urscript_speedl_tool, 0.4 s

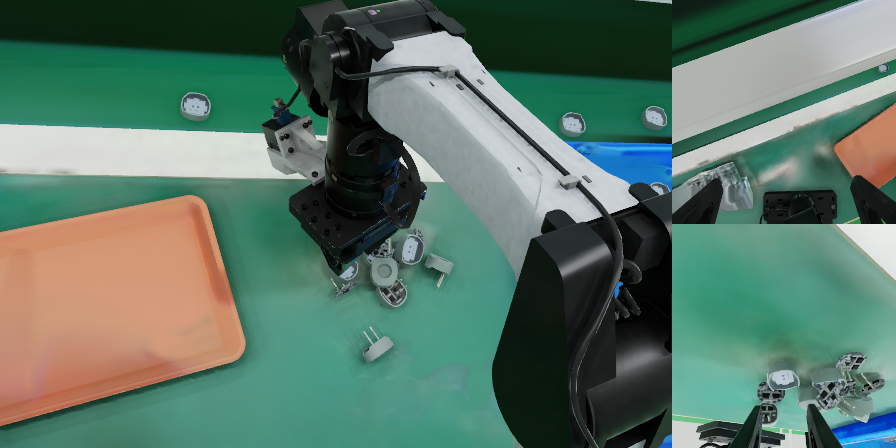R 192 660 229, 20 94 -27, 80 0 60, 34. L -293 403 272, 13 88 45, 97 -1 -26, 95. Camera 705, 24 90 35, 97 -26 0

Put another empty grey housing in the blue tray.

speedl(in_tool([0.009, 0.001, 0.027, 0.01, 0.00, 0.02]), a=5) # right
rq_move(166) # right
speedl(in_tool([0.000, 0.000, 0.000, 0.00, 0.00, 0.00]), a=5) # left
rq_move(0) # left
